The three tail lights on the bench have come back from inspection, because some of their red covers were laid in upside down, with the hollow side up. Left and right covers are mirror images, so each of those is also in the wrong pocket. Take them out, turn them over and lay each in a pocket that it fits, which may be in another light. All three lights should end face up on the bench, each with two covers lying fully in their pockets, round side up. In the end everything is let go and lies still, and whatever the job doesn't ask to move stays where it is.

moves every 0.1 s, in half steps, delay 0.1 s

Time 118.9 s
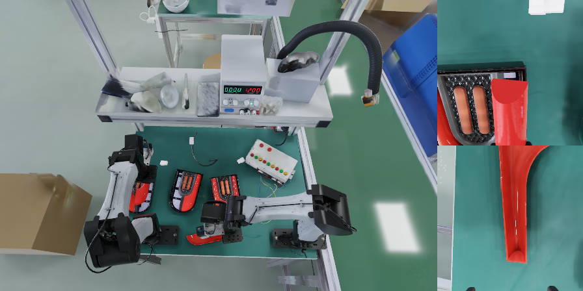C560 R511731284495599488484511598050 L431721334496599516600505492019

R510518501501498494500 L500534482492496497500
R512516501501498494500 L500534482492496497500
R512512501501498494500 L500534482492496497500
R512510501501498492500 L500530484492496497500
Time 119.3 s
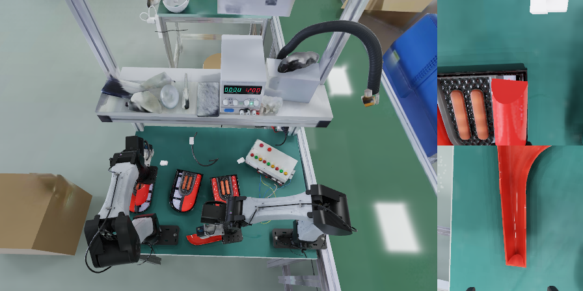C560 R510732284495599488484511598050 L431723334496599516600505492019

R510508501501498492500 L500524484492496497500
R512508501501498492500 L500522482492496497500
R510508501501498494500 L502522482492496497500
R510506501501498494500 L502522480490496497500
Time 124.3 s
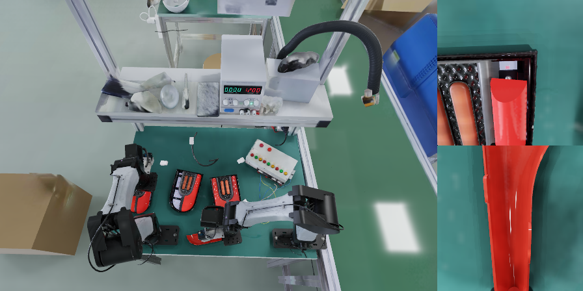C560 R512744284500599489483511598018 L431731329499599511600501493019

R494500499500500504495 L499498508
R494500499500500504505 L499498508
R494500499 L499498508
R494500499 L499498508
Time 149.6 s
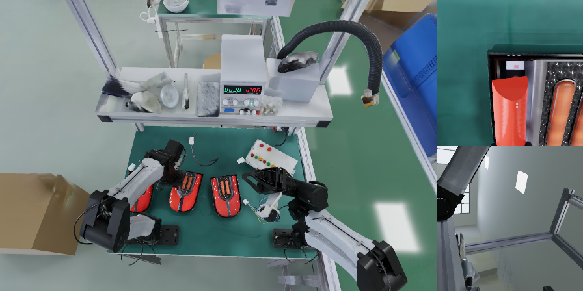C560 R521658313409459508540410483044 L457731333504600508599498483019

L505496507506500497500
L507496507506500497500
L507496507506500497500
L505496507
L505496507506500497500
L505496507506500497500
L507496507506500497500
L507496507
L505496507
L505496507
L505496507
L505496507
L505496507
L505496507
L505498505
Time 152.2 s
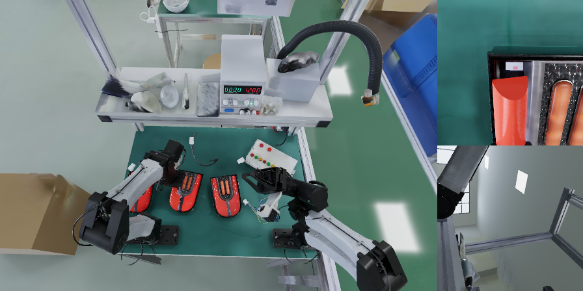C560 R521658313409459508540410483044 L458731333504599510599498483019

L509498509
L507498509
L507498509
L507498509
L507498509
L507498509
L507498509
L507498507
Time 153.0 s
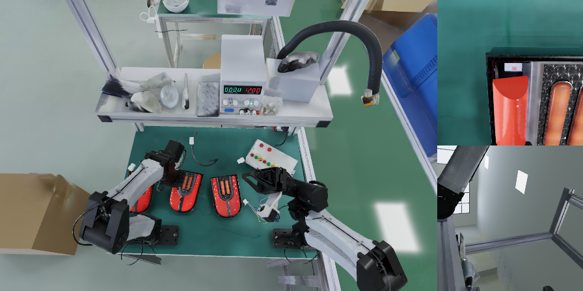C560 R521658313409459508540410483044 L458731333504599509599498483019

L507496507
L505496507
L505496507
L505496507
L505496507
L505496507
L503496508
L503496508
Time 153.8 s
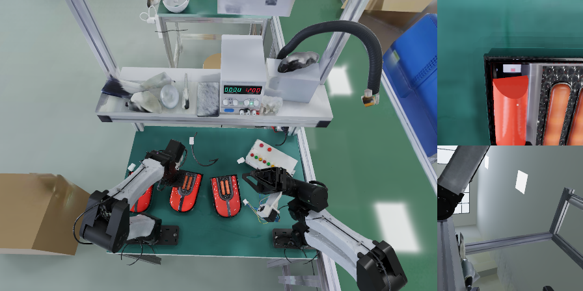C560 R521658313409459508540410483044 L458731334504599509599498483019

L503496508
L503496508
L503496508
L503496506
hold
L494502487494502503500
L492504483493502505500
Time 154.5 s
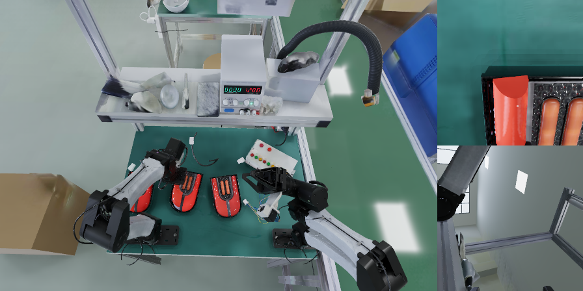C560 R521658313409459508540410483044 L460730337506599514599497484019

L492504483493502505500
L492504483492502503500
L494504483492502503500
L494504483492502503500
L492504483493502505500
L492504483493502505500
L492504483492502503500
L494504483492502503500
L494504483492502503500
L492504483492502503500
L492504483493502505500
L492504483495502505500
L492504483494502503500
L494504483492502503500
L494504483492502503500
L492504483492502503500
L492504483494502503500
L492504483495502505500
L492504483495502505500
L492504483492502503500
L494504483492502503500
L494504483492502503500
L492504483492502503500
L492504483492502503500
L492504483494502503500
L492504483493502505500
L492504483492502503500
L492504483492502503500
L492504483492502503500
L492504483493502505500
L492504483493502505500
L492504483492502503500
L494504483492502503500
L494504481492502503500
L492504483492502503500
L492504483492502503500
L492504483494502503500
L492504481492502503500
L492504481493502505500
L492504481493502505500
L492504483492502503500
L492504481492502503500
L491504479492502503500
L491504475492500503500
L489504475492500503500
L489506473492500503500
L488506471492500503500
L488506471492500503500
L488506471492500503500
L488508471493500505500
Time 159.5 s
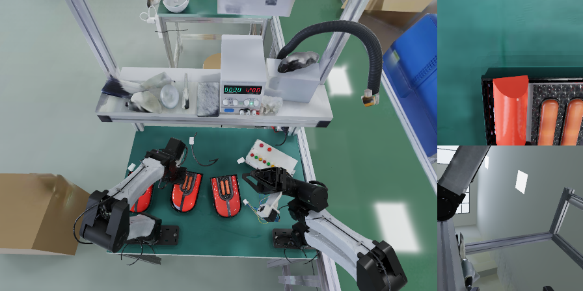C560 R521658313409459508540410483044 L460730337506599514599496484019

L488508471493500505500
L488508471491500505500
L488510471490500503500
L488510471490500503500
L488510471490502503500
L488510471491500505500
L488510471491500505500
L488510471491500505500
L488510471490502503500
L488510471490502503500
L489508473492502503500
L489508475492502503500
L489508475492502503500
L489510475493502505500
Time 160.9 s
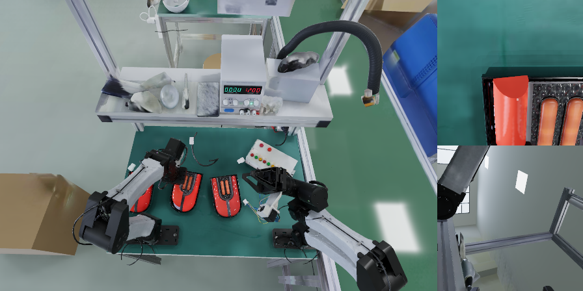C560 R521658313409459508540410483044 L460730337506599515599496485019

L489510475493502505500
L489510475492502503500
L491510475492502503500
L491510475492502503500
L489508475492502503500
L489508475492502503500
L489508475492502503500
L489510477493502505500
L489510477493502505500
L492508481492502503500
L494506483494502503500
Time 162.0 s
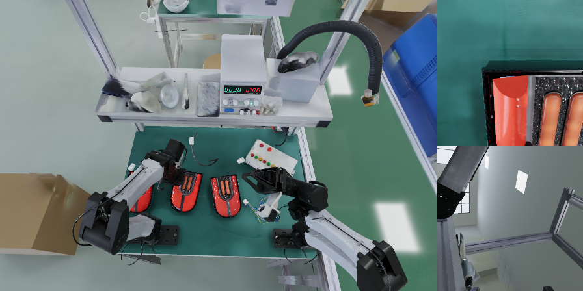C560 R521658313409459508540410483044 L459730335506599513599496485019

L494506485
L494506487
L494506487
L494506487
L494506487
L494506487
L495504489
L497502490
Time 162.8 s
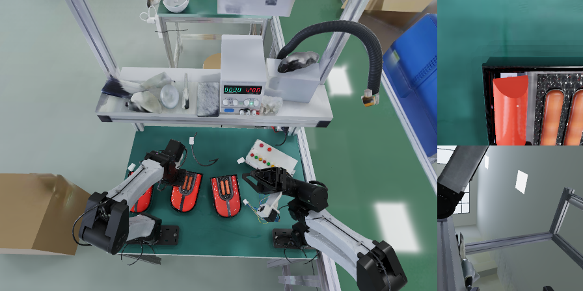C560 R521658313409459508540410483044 L459731334505599512599497485019

L497500494
hold
hold
hold
L500500498500500500514
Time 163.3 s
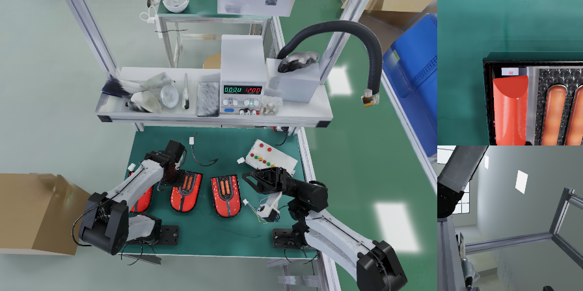C560 R521658313409459508540410483044 L459731334505599511599497485019

L500500498500500500511
L500500498500500500506
hold
hold
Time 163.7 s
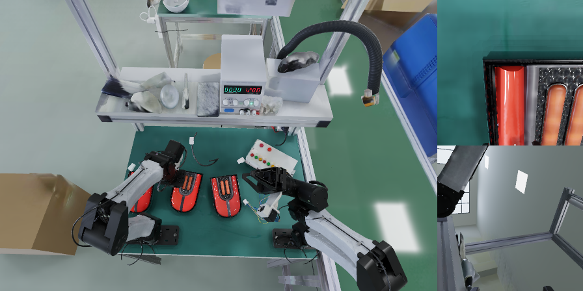C560 R521658313409459508540410483044 L459731334505599511599497484030

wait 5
L500482502
L500464502
L482440502500490500516
L464422504502478500516
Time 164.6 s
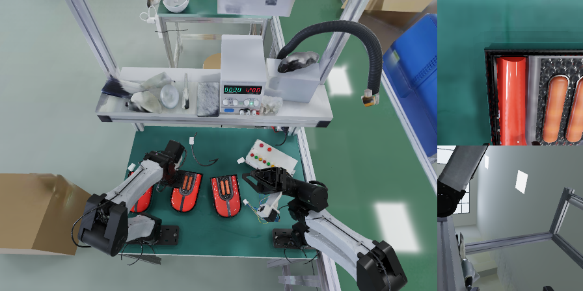C560 R521658313409459508540410483044 L458728333504599510599497485037

L445426497500466500509
L434440484498460500500
L433448476494460503500
L436448474496462500500
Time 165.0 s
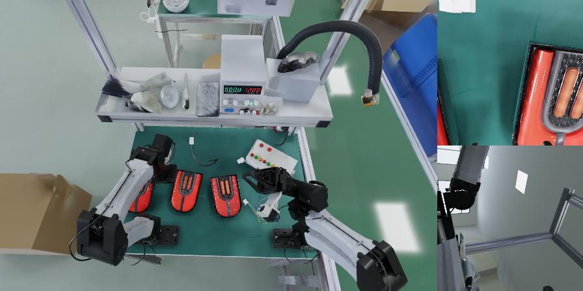C560 R521658313409459508540410483044 L450719332503599512600497500045

L443444479498464500500
L445446479500466500500
L453450480500470500500
L455456481500472500500
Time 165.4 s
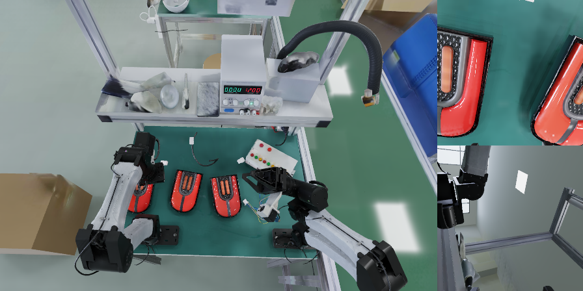C560 R521658313409459508540410483044 L441711329501599512598497519045

L462462485500476500500
L466466488500478500500
L470468490500482500500
L473470491500484502500
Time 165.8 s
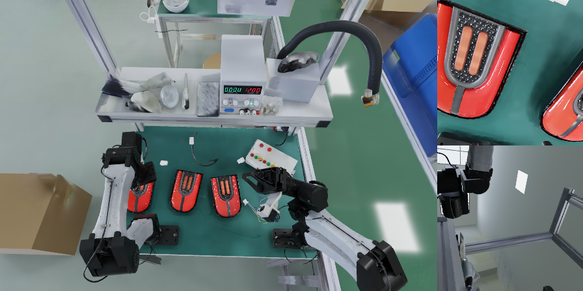C560 R521658313409459508540410483044 L435707326499599512594497533045

L477472495502486502500
L479474497502488502500
L482476498504490501500
L484478500504492501500
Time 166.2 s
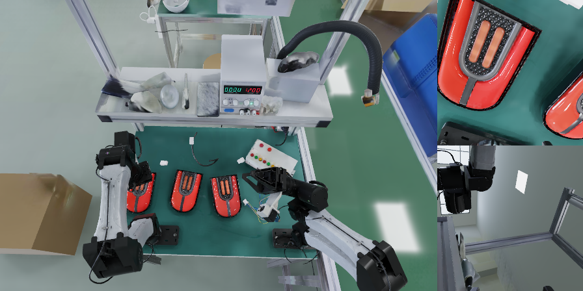C560 R521658313409459508540410483044 L432704324499599511592497540045

L488482503
L493484505
L493486507
L493486507
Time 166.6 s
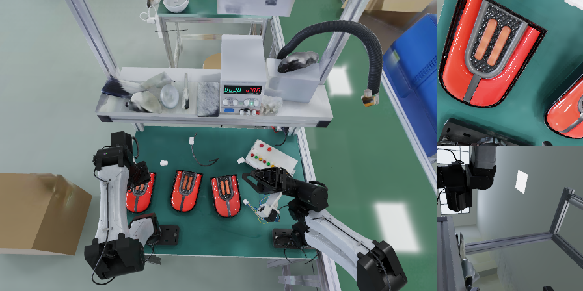C560 R521658313409459508540410483044 L431704323498599511591497542045

L493486509
L493486509
L493486509
L493486509
L495486509
L495486509
L495490509
L495492507
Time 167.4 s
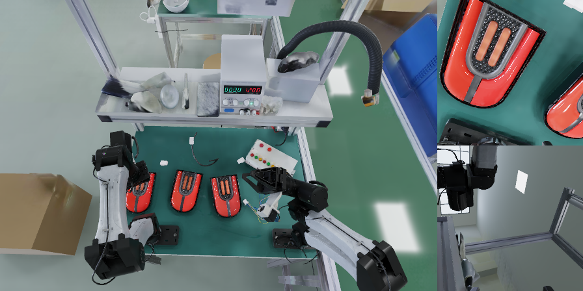C560 R521658313409459508540410483044 L431703324498599512591497542045

L497492506
L497492506
L497492506
L497494506
L497494506
L497494504
L497494506
L497494506
L497494506
L497494506
L497494504
L497494504
L497496504
L496498502
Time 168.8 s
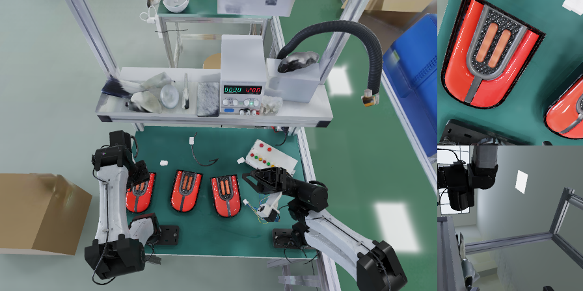C560 R521658313409459508540410483044 L431702324498599512591497542045

L496498502
L498498502
hold
hold
L498498502
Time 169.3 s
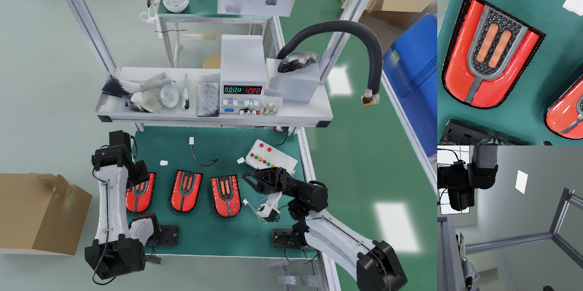C560 R521658313409459508540410483044 L430702324498599512590497542045

hold
hold
hold
hold
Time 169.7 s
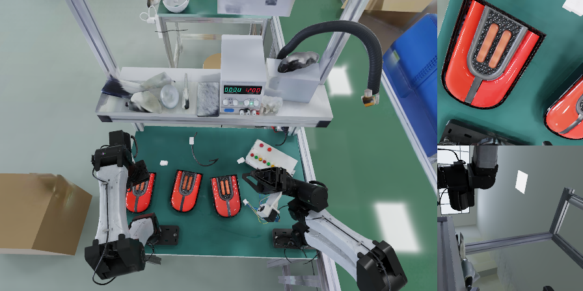C560 R521658313409459508540410483044 L430702324498599513590497542045

hold
hold
hold
hold
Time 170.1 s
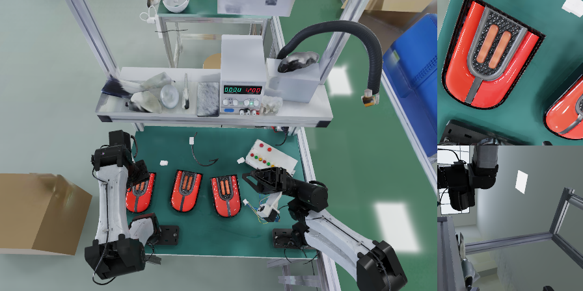C560 R521658313409459508540410483044 L430702324498599513590497542045

done
